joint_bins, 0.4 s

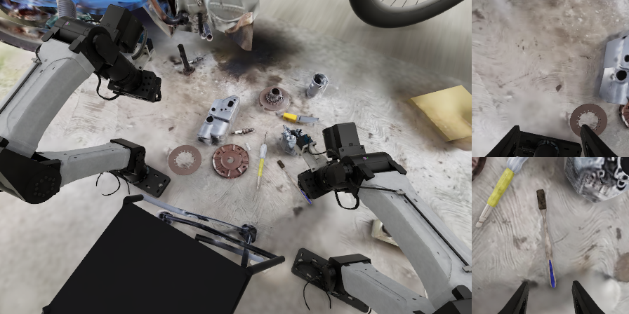R joints 35 71 46 -50 -6 -17, 188 -154 80, 14 24 -96, 80 -60 -3, 47. L joints 6 53 58 -78 -3 -7, 172 336 178, 30 8 -95, 22 -97 -1, 64. Camera -99 -76 700, 38 19 -91, 47 -88 1

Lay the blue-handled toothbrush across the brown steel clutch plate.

126 131 122 135 124 119 122 153 134 133 126 138 152 179
